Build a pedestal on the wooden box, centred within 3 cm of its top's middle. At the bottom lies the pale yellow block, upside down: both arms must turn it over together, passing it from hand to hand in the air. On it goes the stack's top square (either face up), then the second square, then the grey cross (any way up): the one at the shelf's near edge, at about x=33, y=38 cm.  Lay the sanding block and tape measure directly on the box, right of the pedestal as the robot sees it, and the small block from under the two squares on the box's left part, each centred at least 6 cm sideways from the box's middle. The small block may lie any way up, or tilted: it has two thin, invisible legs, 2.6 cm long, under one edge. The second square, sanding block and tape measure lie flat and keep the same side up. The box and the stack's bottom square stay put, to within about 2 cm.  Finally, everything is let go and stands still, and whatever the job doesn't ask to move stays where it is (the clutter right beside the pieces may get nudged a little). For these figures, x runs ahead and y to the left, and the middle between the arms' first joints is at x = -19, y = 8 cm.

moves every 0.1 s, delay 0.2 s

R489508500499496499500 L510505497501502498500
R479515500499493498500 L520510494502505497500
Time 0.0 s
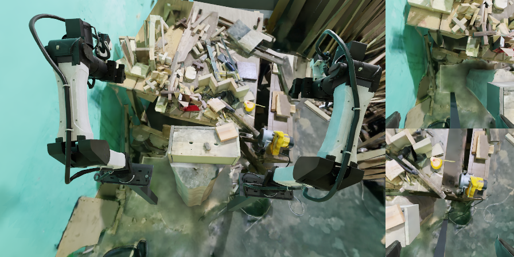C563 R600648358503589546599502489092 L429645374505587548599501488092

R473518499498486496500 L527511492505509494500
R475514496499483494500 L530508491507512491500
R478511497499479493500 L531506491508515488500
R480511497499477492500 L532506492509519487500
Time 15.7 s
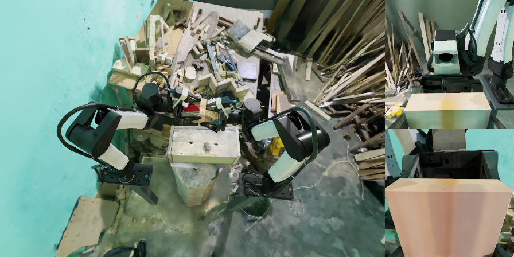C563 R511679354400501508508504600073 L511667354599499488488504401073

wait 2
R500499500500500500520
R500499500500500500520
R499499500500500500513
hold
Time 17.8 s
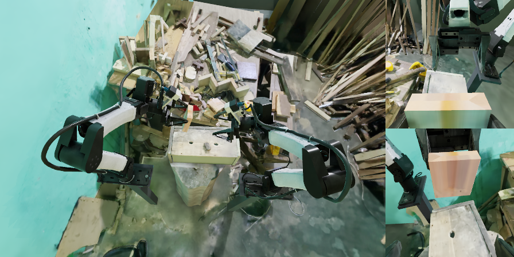C563 R523685345404526510517527595091 L497676353596524487491482402073

R497493506496514483500 L486500507519503511490
R497493506494515483500 L487503507515502513490
R497492507494516483500 L487506508513502513490
R497492506493517483500 L486508507510501514490
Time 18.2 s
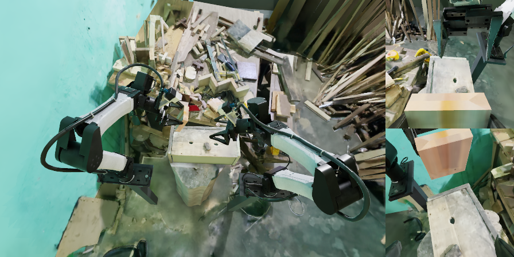C563 R522686342413547517533529590091 L493676352591540488490492401073

R497492506493517484500 L486509506509501515490
R498493506493518484500 L486509506508500515490
R498494506492518484500 L486509505507500515490
R498497506491518484500 L486509504505500516490
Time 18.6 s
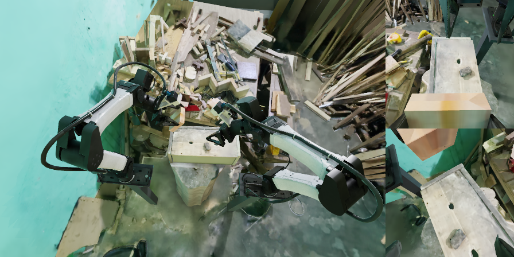C563 R521687340428566520549529582091 L489680353582556490490497401073

R497497507491518484500 L487509503504500516490
R497498506491518484500 L488509502504501516490
R496498506491518485500 L487510501504501516490
R496498505492518485500 L487510501503501517490
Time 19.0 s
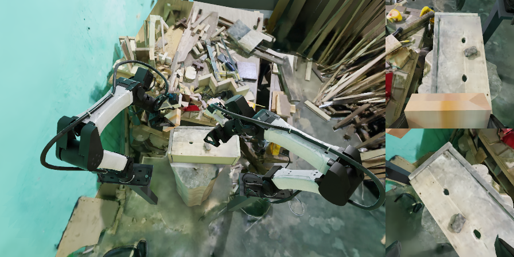C563 R521689338447582519566526571091 L484684353571570493492499400073

R496498505492518485500 L487510502503500517490
R495499505492518485500 L487510502503500517490
R495500506492518486500 L486510501503499517490
R495502505492517486500 L486510501502499517490
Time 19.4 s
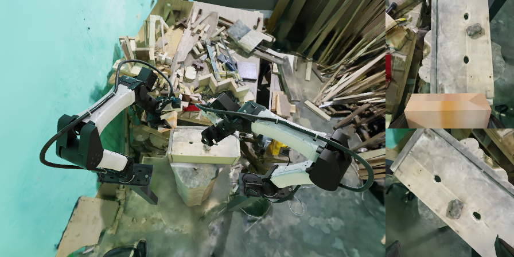C563 R521691336468594514580519558091 L480688353557582495491500400073

R495503505492517485500 L485510501502498517490
R494512505493515488461 L485510502502498517490
R493520505496512492461 L485509501501498517490
R496516504498509495482 L489506502501498512490
